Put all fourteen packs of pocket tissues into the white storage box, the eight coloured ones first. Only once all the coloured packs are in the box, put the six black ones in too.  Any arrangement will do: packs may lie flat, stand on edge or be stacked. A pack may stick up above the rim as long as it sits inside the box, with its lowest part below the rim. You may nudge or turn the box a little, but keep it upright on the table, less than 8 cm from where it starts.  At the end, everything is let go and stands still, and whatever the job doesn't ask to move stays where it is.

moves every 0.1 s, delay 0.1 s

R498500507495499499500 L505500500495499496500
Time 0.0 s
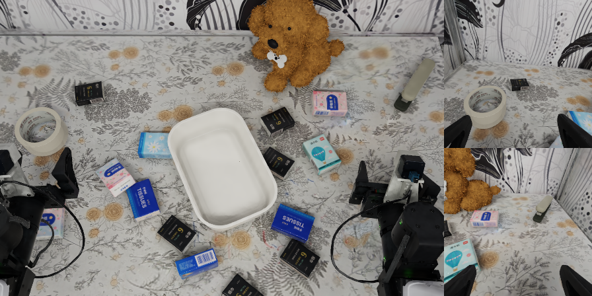C564 R577679326514529595599494487091 L417671336502515599599487500092

R496499513490498498500 L510500499490498493500
R490496524478494495500 L519499499477495487500
R483494529469491493500 L525500500466492484500
R476503526455486492500 L527513496449487483500
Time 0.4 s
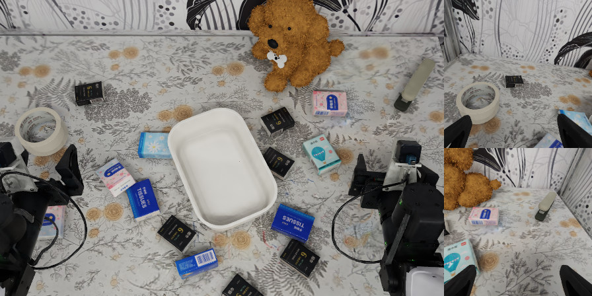C564 R576675335513540591599491490091 L424664337505525597597477501092

R471520514442483492500 L525534487435484485500
R466539500433479493500 L524551477425480487500
R461550487428477494500 L527553470420478488500
R457553475432475495492 L528550466424475490491
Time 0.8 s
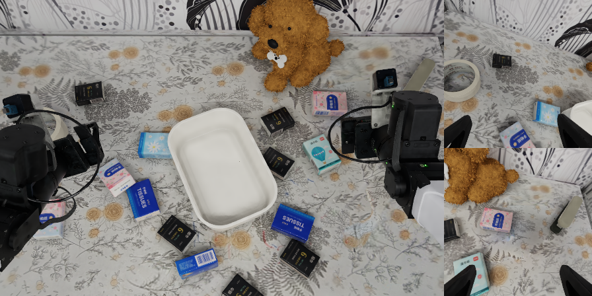C564 R569671349505571571599485508091 L433666341503561579593469520092

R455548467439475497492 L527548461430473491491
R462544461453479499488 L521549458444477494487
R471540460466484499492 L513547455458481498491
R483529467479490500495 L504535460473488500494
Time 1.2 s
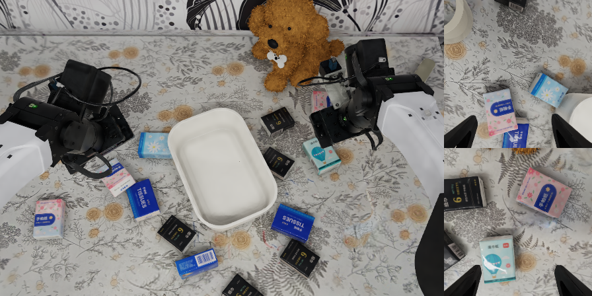C564 R556686348495597523593496537076 L443682337498596528582486555075

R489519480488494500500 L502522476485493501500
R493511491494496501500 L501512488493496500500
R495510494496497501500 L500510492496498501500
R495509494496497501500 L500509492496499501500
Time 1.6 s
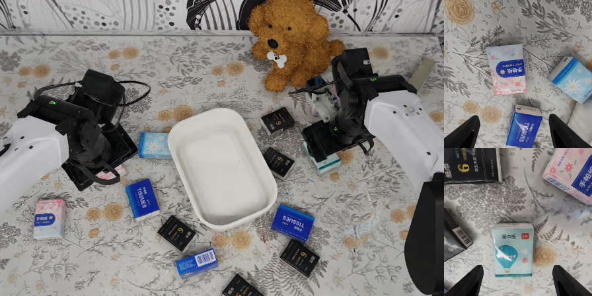C564 R554690345495599516592499540075 L444686333497598519579491560074

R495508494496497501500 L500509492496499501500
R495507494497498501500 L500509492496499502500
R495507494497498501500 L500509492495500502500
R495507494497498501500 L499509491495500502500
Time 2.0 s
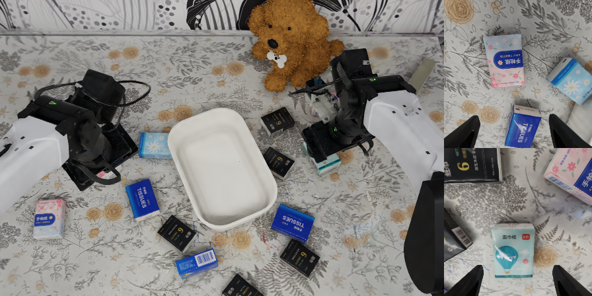C564 R554690345495599515592499540075 L444686333498598519579490561074

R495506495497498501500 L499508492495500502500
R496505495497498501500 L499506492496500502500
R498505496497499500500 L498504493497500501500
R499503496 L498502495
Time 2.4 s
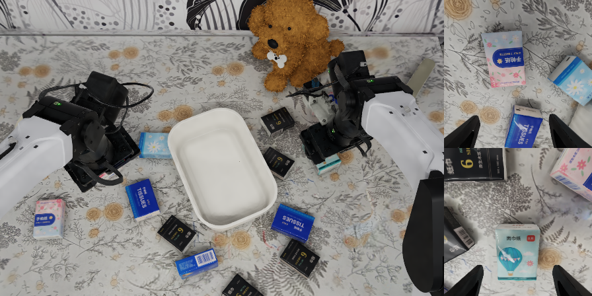C564 R553691345494599514591500542075 L444688332497598517579492561074

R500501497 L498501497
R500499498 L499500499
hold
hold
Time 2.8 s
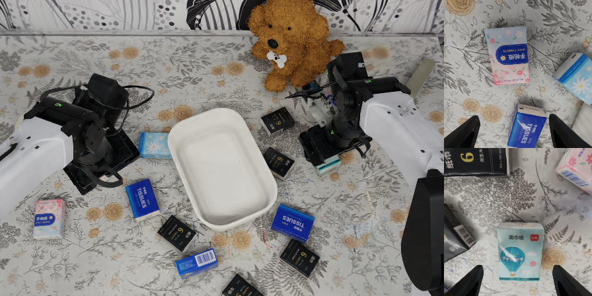C564 R553692344494599512591501542075 L444688331496599516579493561074

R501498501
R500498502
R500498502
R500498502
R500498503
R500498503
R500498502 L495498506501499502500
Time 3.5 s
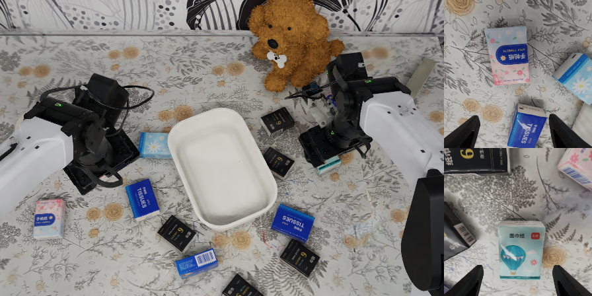C564 R553692344494599512591501542075 L444688331496599516579493561074

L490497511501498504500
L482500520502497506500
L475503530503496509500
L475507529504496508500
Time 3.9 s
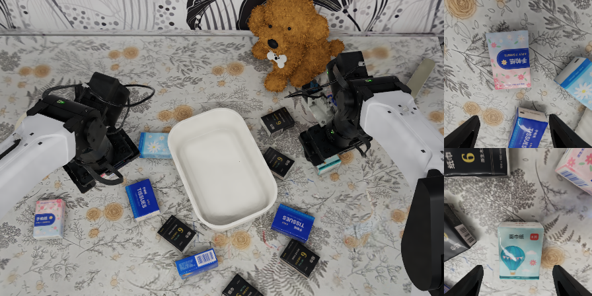C564 R553691344494599512591501542075 L442690333493599515578496562074

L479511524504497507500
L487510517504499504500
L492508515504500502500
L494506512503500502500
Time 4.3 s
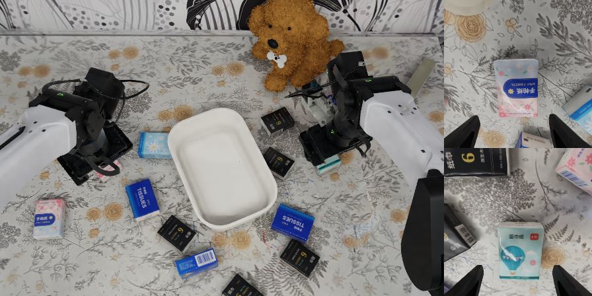C564 R553691344494599512591501542075 L437694338488598515576499565074

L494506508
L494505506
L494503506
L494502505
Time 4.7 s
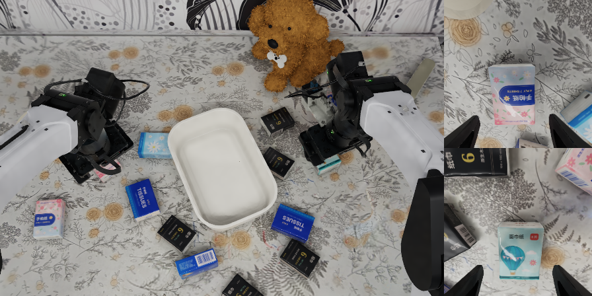C564 R553691344494599512591501542075 L437695339488598516576499566074

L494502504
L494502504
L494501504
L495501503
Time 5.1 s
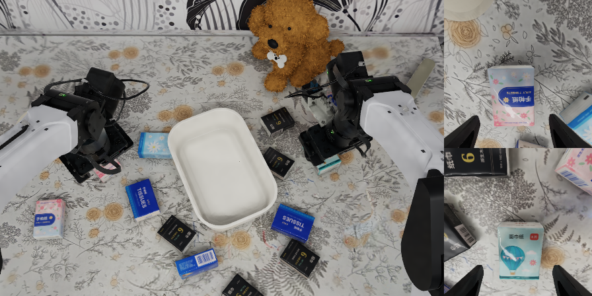C564 R553691344494599512591501542075 L437695340487598517576499566074

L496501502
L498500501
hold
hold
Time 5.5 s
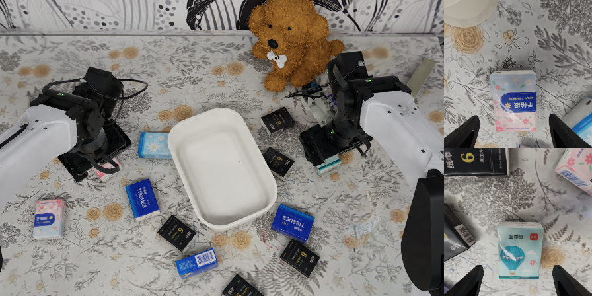C564 R553691344494599512591501542075 L436695341486598517576499565074

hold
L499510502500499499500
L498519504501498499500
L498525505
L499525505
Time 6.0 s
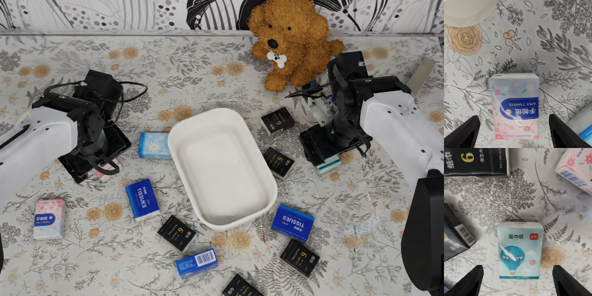C564 R553691344494599512591501542075 L434700341486598516575500566074

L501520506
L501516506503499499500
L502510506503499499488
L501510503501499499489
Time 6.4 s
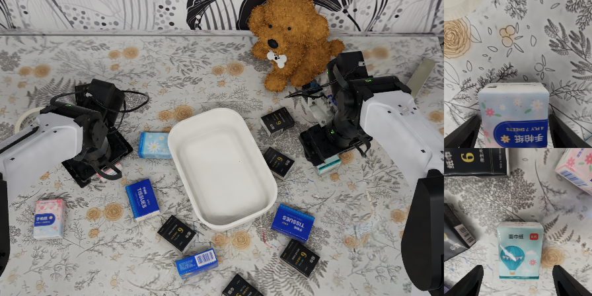C564 R553691344494599512591501542075 L434705342486597517575499566071

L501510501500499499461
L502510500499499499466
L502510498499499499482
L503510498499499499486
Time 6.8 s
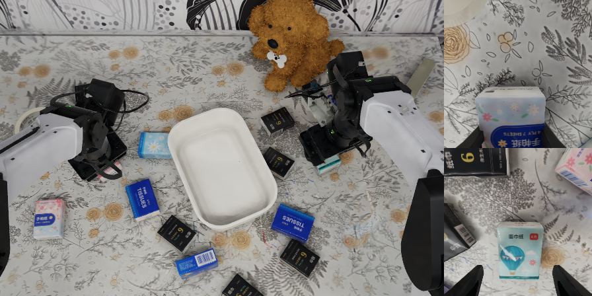C564 R553691344494599512591501542075 L434705343485597519575498566044

L503509498499499499486
L503510498499499499486
L502504498
L503498498
L503488498
L503479498
L513460496498501498490
L523442494499503498490
L547433486498507497490
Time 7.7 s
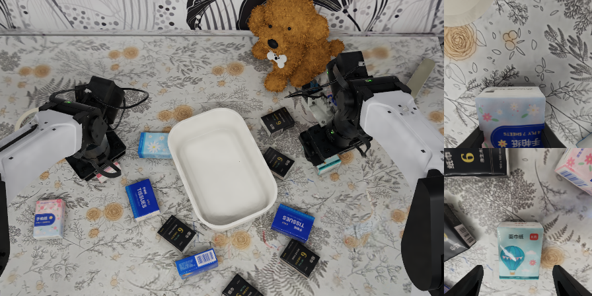C564 R553691344494599512591500542075 L434702342484597516575501566044

L567432475496510497490
L583443465493512497490
L586455458491511497490
L582472454489509497490
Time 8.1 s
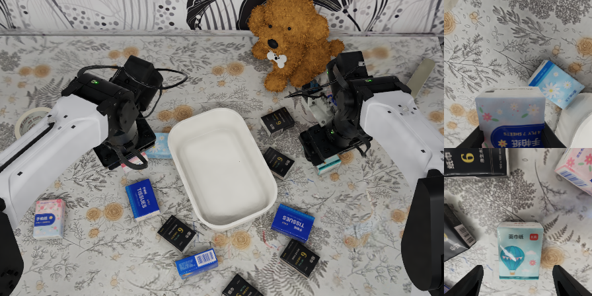C564 R553691344494599512591500542075 L455683338488598518583500555044

L579487453486508499490
L570498456486506499490
L564501460488505499490
L548503466490503499490
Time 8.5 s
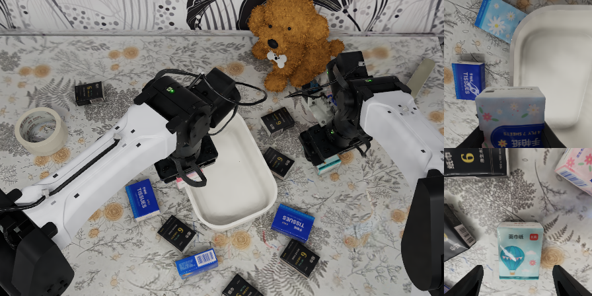C564 R553691344494599512591500542075 L485680326492599511591503542044

L539503472492502499490
L525505479494500500490
L516506484495499500490
L509505487496499500490
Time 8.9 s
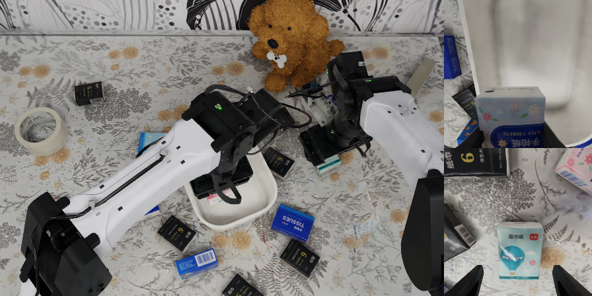C564 R553691344494599512591500542075 L494683321492599507592505539044

L507502489
L506499491
L506499491
L505499491
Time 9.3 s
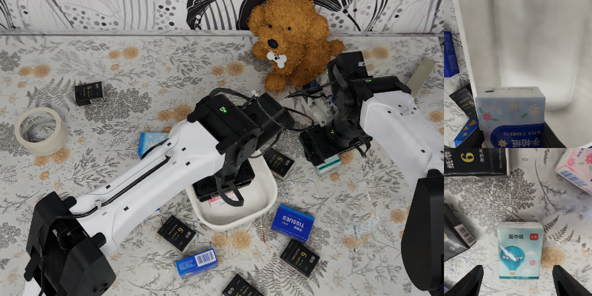C564 R553691344494599512591500542075 L495684320491599506592506539044

L506499491
L506499491
L506499491
L505499492
L502499494
L500499497
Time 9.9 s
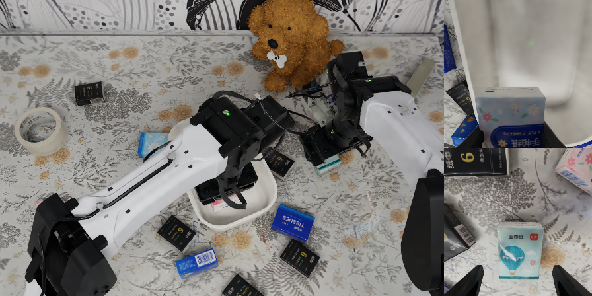C564 R553691344494599512591500542075 L496684318492600505592505539044

hold
hold
hold
hold
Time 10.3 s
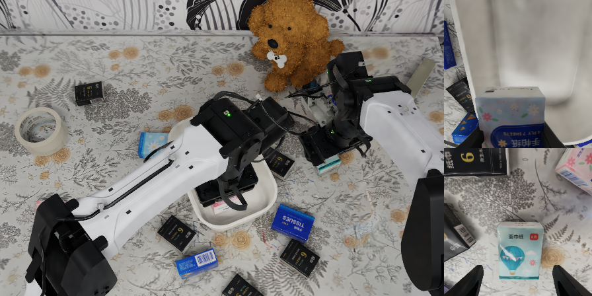C564 R553691344494599512591500542075 L496684317492600504592506540044

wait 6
L500504502500499499490
L500509503499498499490
R500510502 L501522502
R500520503501501500500 L501536501
R500529504 L500546501
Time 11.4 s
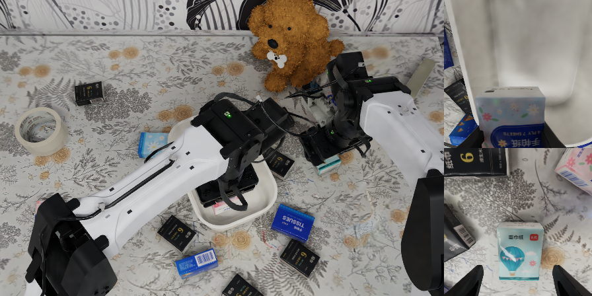C564 R553692344494599512591500542075 L496687317492600503591506540044

R500534505 L503545504
R499526506 L506535506502499497490
R499516505 L507528507502499497490
R499506505501501500495 L505520505502500497490
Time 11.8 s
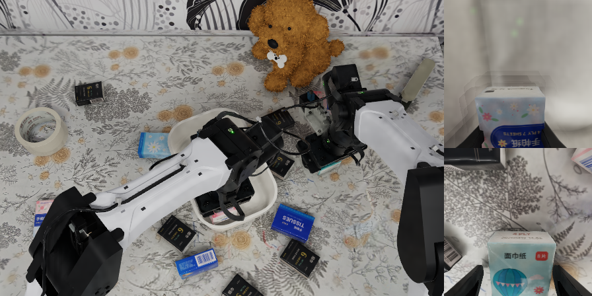C564 R553700344494599512591500542075 L496699317491600502591507540044

R500504504501501500495 L503516503
R500504502500501500491 L501511501500500499508
R500504501499501500493 L501507501
R500504500 L501506501
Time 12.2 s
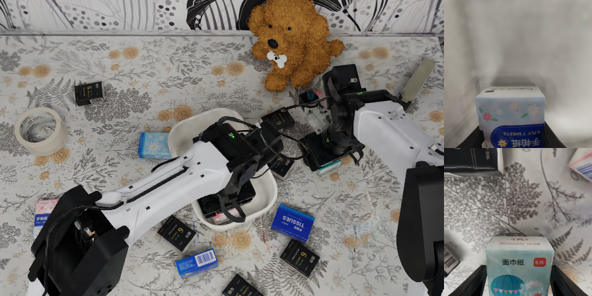C564 R553700345494599514591500542064 L496702318492600503591506540044

R500504500 L500506500
L500506500
L500506500
R500502500500500500467 L499505500500500500514
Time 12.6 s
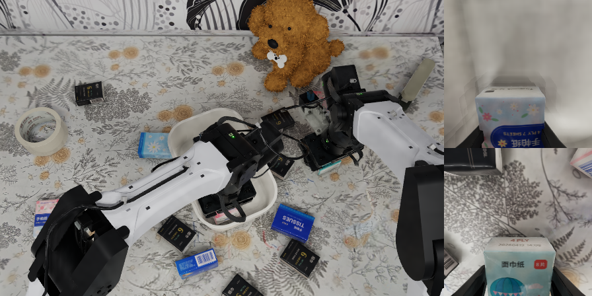C564 R553701345494599513591500541064 L497702318493600503591505540044

R500502500500500500467 L499505499499500500514
R500501500500500500482 L498504499499500500509
R501501500500500500488
R501501500500500500488 L499501500
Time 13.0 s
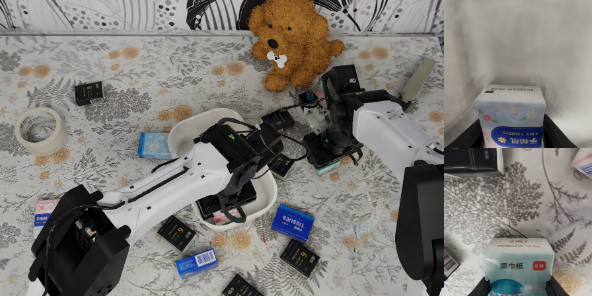C564 R552701345494599513591501541044 L497703318494600503591505540057

R500501500500500500488 L498500499
R500499500 L498497499
R500497500 L498494499
R501492500 L498485499
R501486499 L498475499
R500473499 L498454500
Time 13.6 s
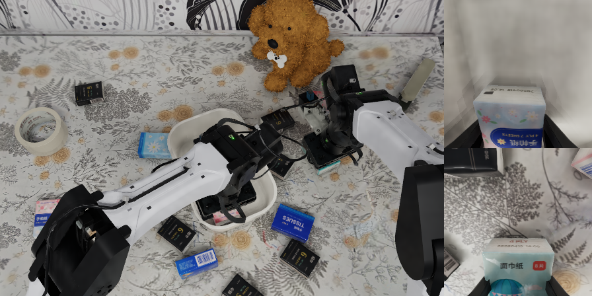C564 R552701345494599513591500541044 L497702317493600502591506540057

R500460499 L499437501
R494447497501500499490 L492432500501505499500
R489439491 L482437496499511500500
R475435481500501497490 L465449492499529499500
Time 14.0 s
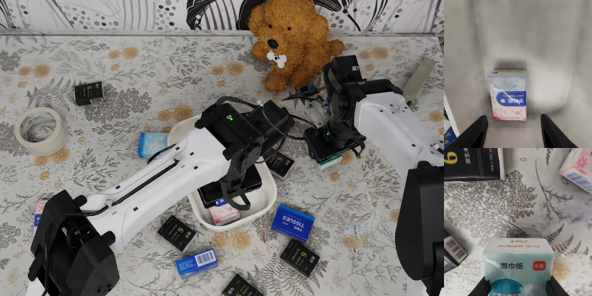C564 R551694345495599511591500541044 L497687319494600503593504538057

R465433473499502496490 L457449494501544494500
R456441467499503494490 L452452496505557489500
R454450461497504492490 L458458503509564484500
R457463459497506491490 L463473506512569484507
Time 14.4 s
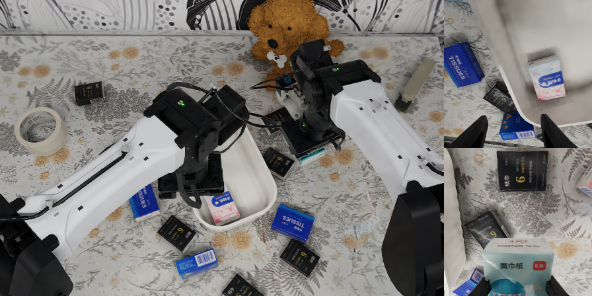C564 R535680340500600510590496543044 L479677316499600500600501496057

R460470460497507491490 L467484508515571484507
R467481465497507492490 L468495509518572485516
R472488470497506492490 L468500511521572484512
R480498476497505493490 L474511514523565485517
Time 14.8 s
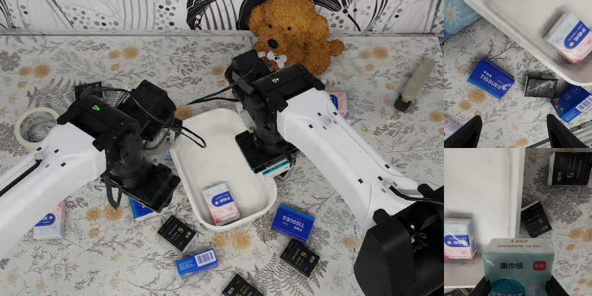C564 R518675330506600507590491542044 L462679315512599500578491439075

R486503480497504493490 L480521516524558485512
R492503485499503495490 L494526517521542488510
R495501491500502497490 L505524519518528490500
R499499495 L513512521516517491500
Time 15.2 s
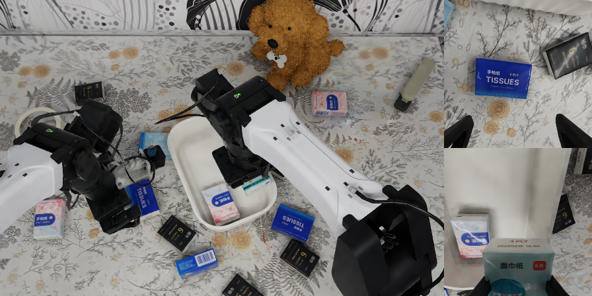C564 R513678326511599504590488541044 L453691314521598501548491413089

R502501496 L515507520513511492500
R503502497 L512504517509506494500
R503502497 L510503513507504495500
R502498498 L509499511506503496500
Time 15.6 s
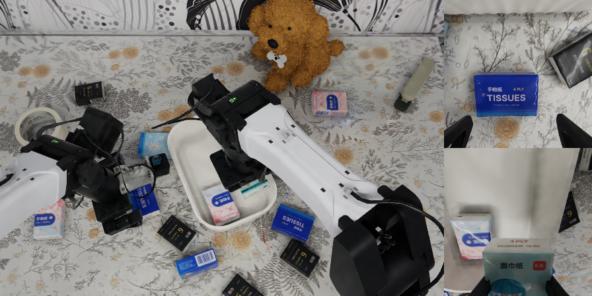C564 R512680324512599503591488540044 L455696318525597507539496408090

R502497498 L508496508505502496500
R502497498 L508494508505502496500
R503497497 L507494506504502496500
R503497497 L507494505504502496500
